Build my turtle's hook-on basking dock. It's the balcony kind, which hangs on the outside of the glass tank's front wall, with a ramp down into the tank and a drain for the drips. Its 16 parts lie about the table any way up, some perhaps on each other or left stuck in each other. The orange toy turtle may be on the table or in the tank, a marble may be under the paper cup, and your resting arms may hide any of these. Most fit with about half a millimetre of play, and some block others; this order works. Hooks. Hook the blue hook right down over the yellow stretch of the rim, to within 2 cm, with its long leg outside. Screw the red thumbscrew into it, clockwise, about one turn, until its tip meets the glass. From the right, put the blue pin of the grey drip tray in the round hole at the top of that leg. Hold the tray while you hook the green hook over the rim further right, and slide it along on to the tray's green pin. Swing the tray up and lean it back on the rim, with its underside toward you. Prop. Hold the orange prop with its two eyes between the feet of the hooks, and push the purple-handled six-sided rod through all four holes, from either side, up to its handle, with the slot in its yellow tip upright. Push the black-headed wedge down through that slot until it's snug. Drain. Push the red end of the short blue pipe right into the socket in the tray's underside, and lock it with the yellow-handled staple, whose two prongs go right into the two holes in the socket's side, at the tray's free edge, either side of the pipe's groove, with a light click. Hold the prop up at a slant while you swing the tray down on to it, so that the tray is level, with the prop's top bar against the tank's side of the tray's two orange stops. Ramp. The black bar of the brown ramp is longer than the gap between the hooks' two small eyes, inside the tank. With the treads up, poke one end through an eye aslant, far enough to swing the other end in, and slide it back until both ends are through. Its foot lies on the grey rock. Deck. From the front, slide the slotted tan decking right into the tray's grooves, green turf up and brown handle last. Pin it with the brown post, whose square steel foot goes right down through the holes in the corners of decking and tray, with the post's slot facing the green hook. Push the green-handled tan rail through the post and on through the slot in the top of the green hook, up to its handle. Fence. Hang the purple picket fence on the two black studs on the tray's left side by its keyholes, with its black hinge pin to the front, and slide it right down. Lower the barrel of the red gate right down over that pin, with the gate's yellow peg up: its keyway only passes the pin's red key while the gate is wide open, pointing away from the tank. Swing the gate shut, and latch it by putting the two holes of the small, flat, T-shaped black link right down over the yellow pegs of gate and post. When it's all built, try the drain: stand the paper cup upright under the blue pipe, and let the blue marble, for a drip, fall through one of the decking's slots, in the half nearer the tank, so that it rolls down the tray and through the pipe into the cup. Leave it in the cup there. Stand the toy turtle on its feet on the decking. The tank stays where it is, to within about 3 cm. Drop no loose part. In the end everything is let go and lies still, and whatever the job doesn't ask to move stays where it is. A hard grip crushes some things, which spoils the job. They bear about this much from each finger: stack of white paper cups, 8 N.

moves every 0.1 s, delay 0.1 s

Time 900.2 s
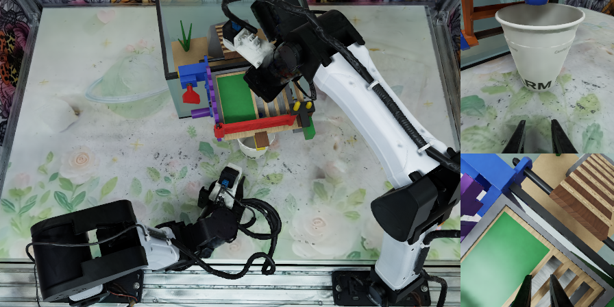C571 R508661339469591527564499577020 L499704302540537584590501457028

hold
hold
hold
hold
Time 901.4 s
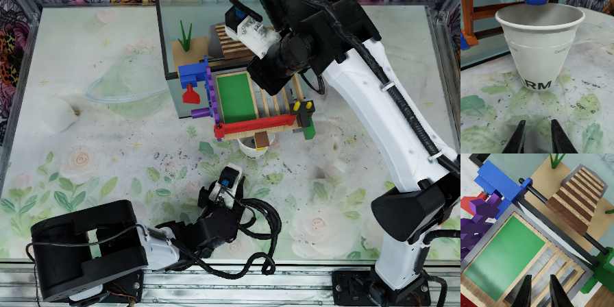C571 R509647338466588533565497576020 L499704302540537584590501457028

R525476481495502497500
R535494482494506496500
R542502485495508497500
R543505487497510498500
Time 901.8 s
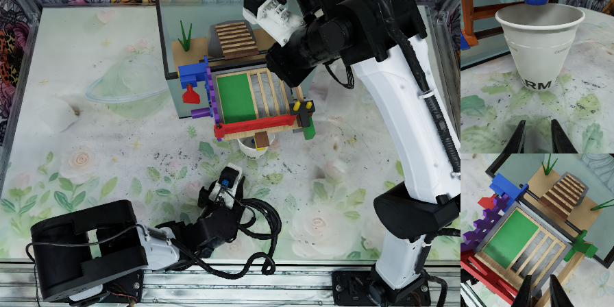C571 R519639333468589532568498573020 L499704302540537584590501457028

R543499491502511501500
R540495496506512502500
R541497499506513503500
R526499504505510502500
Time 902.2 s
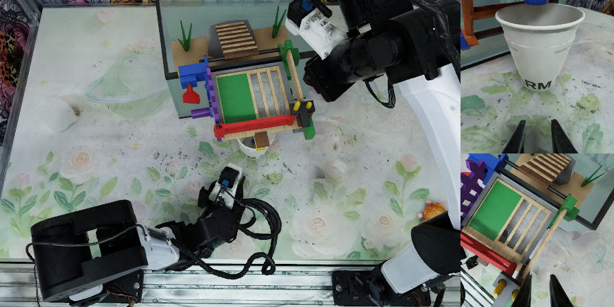C571 R534637327471588537577498564020 L499704302540537584590501457028

R527504505505510501500
R530508504504511501500
R539510501503514501500
R544508501504516501519
